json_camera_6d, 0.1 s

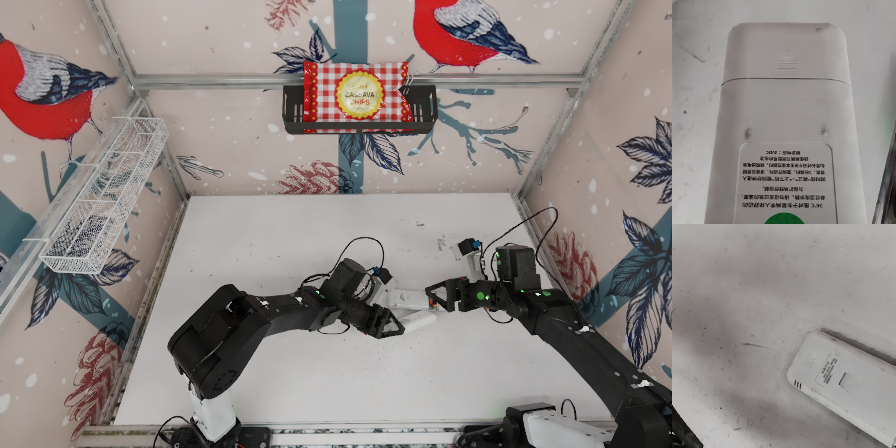R 241 149 825, -63 4 77, 77 -3 64, 80. L 133 240 838, 84 41 37, 40 0 -92, 54. Camera 885, 0 -64 -77
{"right": {"position": [0.241, 0.149, 0.825], "rotation": [-0.051, -0.999, 0.012, 0.771, -0.032, 0.636], "gripper": 0.080}, "left": {"position": [0.133, 0.240, 0.838], "rotation": [0.378, -0.912, 0.160, 0.399, 0.005, -0.917], "gripper": 0.054}}

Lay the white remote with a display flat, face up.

{"right": {"position": [0.226, 0.126, 0.819], "rotation": [-0.173, -0.947, -0.272, 0.663, -0.316, 0.679], "gripper": 0.081}, "left": {"position": [0.123, 0.214, 0.827], "rotation": [0.295, -0.884, 0.363, 0.383, -0.239, -0.892], "gripper": 0.042}}
